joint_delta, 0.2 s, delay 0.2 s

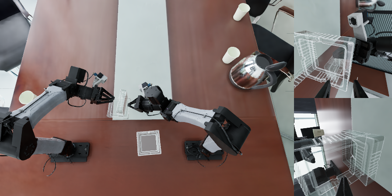R joints 51 96 43 20 -26 75, 214 34 95, 13 86 -49, -9 -48 -87, 1. L joints -16 89 52 -36 68 -21, 230 120 146, -16 -92 -36, 1 -37 93, 36. Camera 4 -40 874, 30 -2 -95, -1 -100 1

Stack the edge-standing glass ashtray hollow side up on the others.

R500500500500500500499 L505489500506520516499
